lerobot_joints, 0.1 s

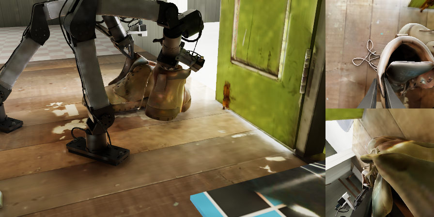R joints -36 81 73 -60 -38 54, 311 -322 217, 60 33 -73, -77 -1 -64, 22. L joints -37 129 139 -74 -1 -1, 422 -86 208, 37 -24 -90, -59 -81 -3, 15. Camera -659 -795 493, 82 42 -38, 46 -89 0
{"right_j1.pos": -36.0, "right_j2.pos": 80.6, "right_j3.pos": 73.2, "right_j4.pos": -60.4, "right_j5.pos": -37.6, "right_j6.pos": 53.8, "right_grip.pos": 23, "left_j1.pos": -37.4, "left_j2.pos": 129.0, "left_j3.pos": 139.1, "left_j4.pos": -73.6, "left_j5.pos": -1.4, "left_j6.pos": -1.2, "left_grip.pos": 16}

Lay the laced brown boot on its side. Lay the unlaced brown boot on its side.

{"right_j1.pos": -30.9, "right_j2.pos": 86.6, "right_j3.pos": 82.5, "right_j4.pos": -56.8, "right_j5.pos": -36.0, "right_j6.pos": 57.6, "right_grip.pos": 0, "left_j1.pos": -35.3, "left_j2.pos": 125.4, "left_j3.pos": 140.3, "left_j4.pos": -74.1, "left_j5.pos": -1.5, "left_j6.pos": 2.3, "left_grip.pos": 0}
